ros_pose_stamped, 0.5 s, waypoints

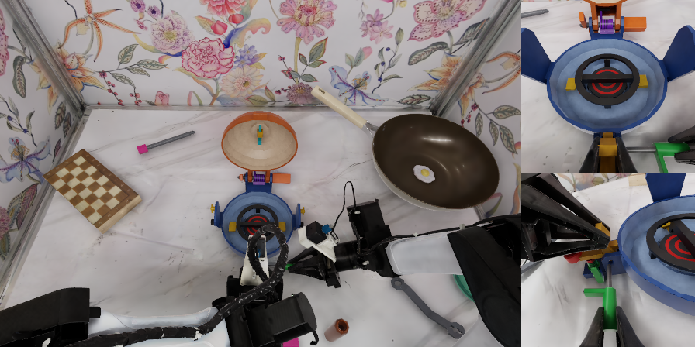R 233 -76 31, -6 92 -38, 97 -3 -24, 12. L 229 8 63, 86 -3 -52, -4 -100 -1, 15. Camera 8 8 696, 58 -1 -81, 0 -100 1
right_pose: {position: {x: 0.2333, y: -0.0763, z: 0.0313}, orientation: {x: -0.640, y: -0.528, z: -0.325, w: 0.454}}
right_gripper: {position: 0.0122}
left_pose: {position: {x: 0.2288, y: 0.0075, z: 0.0627}, orientation: {x: 0.870, y: -0.017, z: 0.492, w: 0.006}}
left_gripper: {position: 0.0146}

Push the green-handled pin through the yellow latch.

right_pose: {position: {x: 0.2353, y: -0.0740, z: 0.0319}, orientation: {x: -0.640, y: -0.528, z: -0.328, w: 0.451}}
right_gripper: {position: 0.0000}
left_pose: {position: {x: 0.2280, y: 0.0106, z: 0.0587}, orientation: {x: 0.869, y: -0.014, z: 0.495, w: 0.003}}
left_gripper: {position: 0.0000}
